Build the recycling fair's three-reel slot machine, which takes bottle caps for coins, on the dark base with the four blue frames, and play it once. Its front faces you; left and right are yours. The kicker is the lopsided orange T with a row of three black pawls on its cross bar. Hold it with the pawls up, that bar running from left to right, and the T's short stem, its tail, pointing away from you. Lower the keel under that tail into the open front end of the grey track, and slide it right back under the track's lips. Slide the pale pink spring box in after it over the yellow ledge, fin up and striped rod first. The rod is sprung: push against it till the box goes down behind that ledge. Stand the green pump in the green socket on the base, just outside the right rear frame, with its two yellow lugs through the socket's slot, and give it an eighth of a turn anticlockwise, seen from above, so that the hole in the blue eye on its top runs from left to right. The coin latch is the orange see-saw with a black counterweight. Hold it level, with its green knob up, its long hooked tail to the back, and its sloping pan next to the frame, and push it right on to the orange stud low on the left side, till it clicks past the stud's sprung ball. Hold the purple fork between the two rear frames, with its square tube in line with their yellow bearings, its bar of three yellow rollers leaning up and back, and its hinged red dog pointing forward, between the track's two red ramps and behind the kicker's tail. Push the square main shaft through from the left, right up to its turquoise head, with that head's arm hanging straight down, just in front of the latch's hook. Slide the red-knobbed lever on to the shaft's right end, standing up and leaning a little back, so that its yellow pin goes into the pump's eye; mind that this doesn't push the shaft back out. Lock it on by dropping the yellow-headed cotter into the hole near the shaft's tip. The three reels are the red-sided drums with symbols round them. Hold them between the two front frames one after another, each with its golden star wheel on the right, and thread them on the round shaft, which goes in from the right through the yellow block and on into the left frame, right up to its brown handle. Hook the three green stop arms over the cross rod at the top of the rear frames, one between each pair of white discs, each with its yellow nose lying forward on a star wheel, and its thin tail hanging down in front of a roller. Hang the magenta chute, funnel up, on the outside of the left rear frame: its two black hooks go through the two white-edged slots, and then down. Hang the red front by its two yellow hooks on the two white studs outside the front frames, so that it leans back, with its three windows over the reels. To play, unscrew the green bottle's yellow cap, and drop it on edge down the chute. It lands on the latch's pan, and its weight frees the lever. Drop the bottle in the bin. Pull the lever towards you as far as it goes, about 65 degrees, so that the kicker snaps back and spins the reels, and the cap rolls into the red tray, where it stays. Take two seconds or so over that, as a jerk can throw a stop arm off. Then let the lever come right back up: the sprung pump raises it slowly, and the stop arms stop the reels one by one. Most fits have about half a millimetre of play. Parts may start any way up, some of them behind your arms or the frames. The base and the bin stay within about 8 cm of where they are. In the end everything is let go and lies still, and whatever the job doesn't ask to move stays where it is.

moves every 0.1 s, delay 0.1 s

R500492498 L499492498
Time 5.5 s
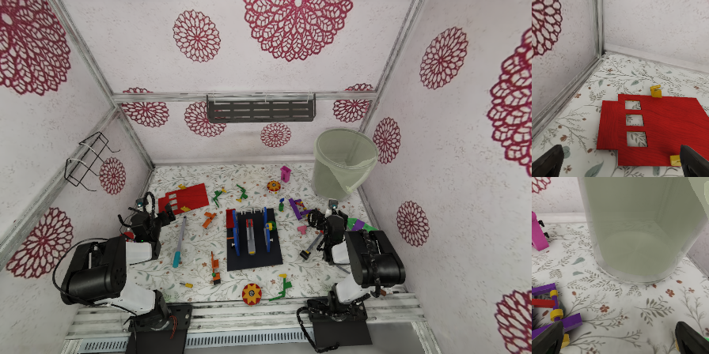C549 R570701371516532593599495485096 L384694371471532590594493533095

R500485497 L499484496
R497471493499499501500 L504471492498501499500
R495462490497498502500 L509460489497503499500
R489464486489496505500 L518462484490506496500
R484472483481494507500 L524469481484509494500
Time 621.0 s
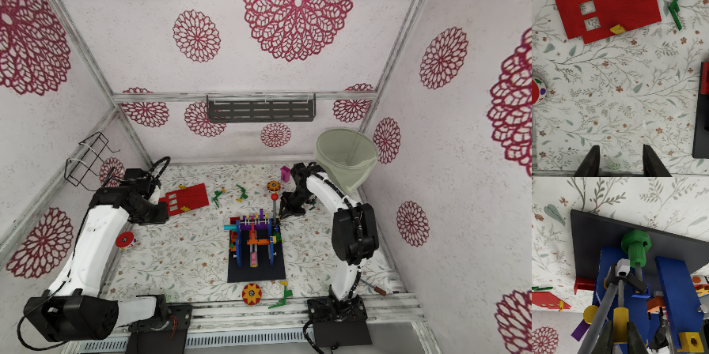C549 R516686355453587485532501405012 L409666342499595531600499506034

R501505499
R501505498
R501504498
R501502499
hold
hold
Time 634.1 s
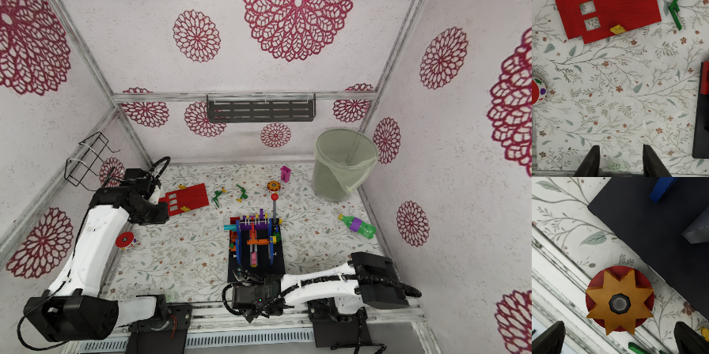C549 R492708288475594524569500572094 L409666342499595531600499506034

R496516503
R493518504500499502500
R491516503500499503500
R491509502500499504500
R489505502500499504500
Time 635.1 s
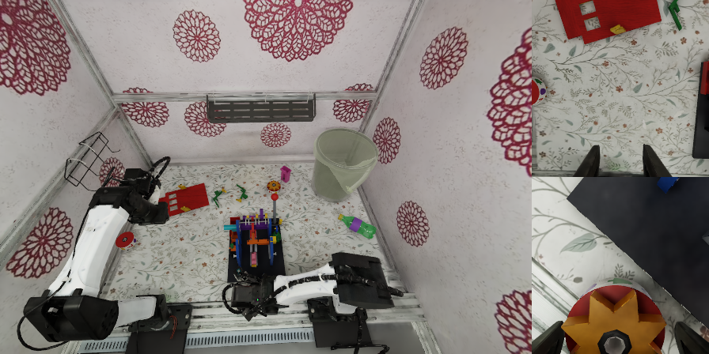C549 R491717291476594525570499571094 L409666342499595531600499506034

R494505501
R495502500
R495500499
R496500499
R497500499
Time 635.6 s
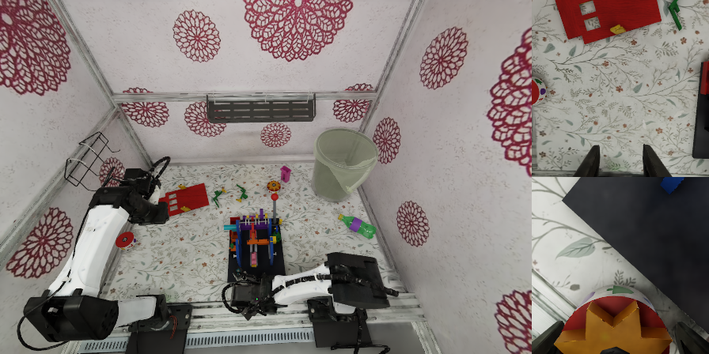C549 R490719291476594525570499571094 L409666342499595531600499506034

R497500499
R498500499
R499500499
hold
hold
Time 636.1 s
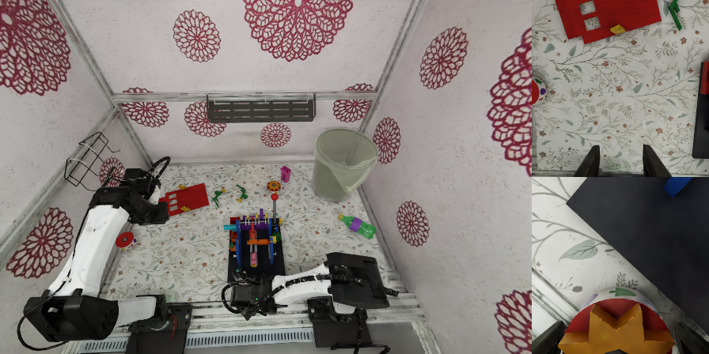C549 R490719291475594525570499572094 L409666342499595531600499506034

R500500499499499501460
R500500499499499500460
R500499499500500500460
R500499499500500500460
R500499499500500500460
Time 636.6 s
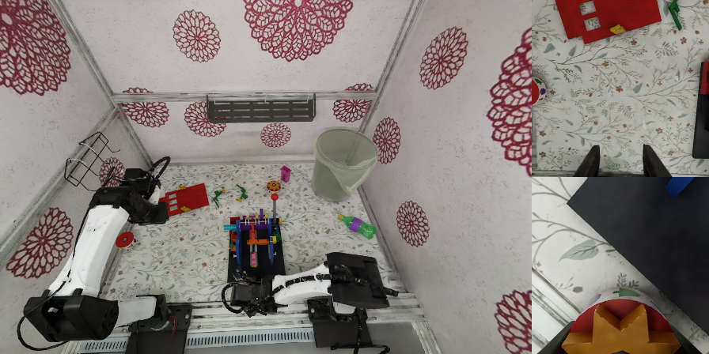C549 R490719291475594525569500572072 L409666342499595531600499506034

R500499499500500500460
R500498498
R500496497
R500487498
R500478499
R499467500
R495457501
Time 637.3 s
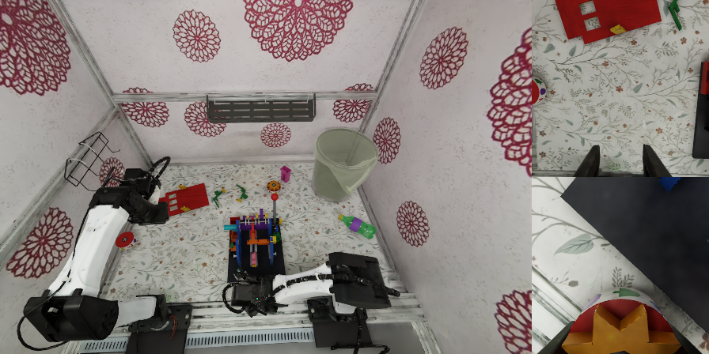C549 R491718291477594524569498572072 L409666342499595531600499506034

R495466501
R499479500
R502491500
R500494500
R497493500
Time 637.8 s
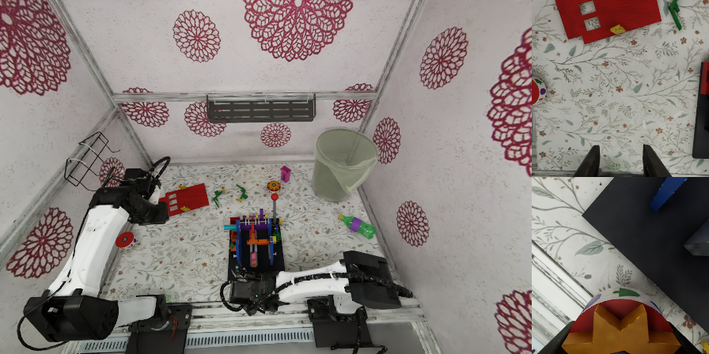C549 R491710291476594524569499572072 L409666342499595531600499506034

R496492500
R495492501
R495493501
R496494501
R498497500
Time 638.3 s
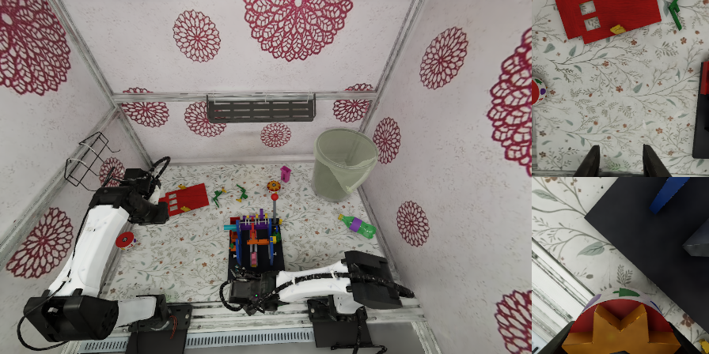C549 R490708291475594524569500572072 L409666342499595531600499506034

hold
hold
hold
R507492504499501503490 L508497498503503500512
R515485506497501505490 L517495494505507500512
R524476510495502508490 L525492491508510500518
